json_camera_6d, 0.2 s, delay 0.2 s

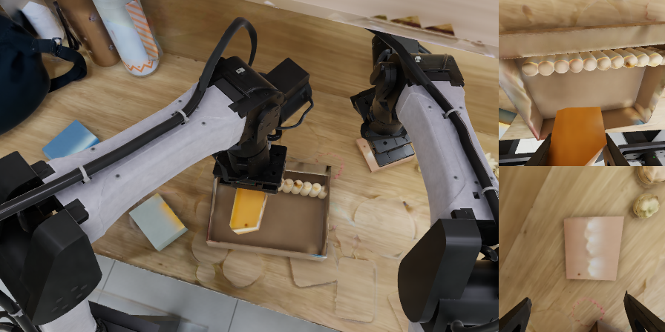R 237 -59 701, 16 21 96, 32 91 -26, 90. L 9 35 623, 10 49 87, 97 13 -19, 43. Camera 704, 0 -38 -93
{"right": {"position": [0.237, -0.059, 0.701], "rotation": [0.933, -0.350, -0.082, 0.319, 0.912, -0.257], "gripper": 0.090}, "left": {"position": [0.009, 0.035, 0.623], "rotation": [0.201, -0.864, 0.461, 0.974, 0.128, -0.186], "gripper": 0.043}}

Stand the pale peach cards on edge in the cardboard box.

{"right": {"position": [0.239, -0.037, 0.727], "rotation": [0.931, -0.357, -0.080, 0.312, 0.889, -0.335], "gripper": 0.090}, "left": {"position": [-0.009, 0.035, 0.641], "rotation": [0.139, -0.867, 0.479, 0.989, 0.096, -0.112], "gripper": 0.000}}
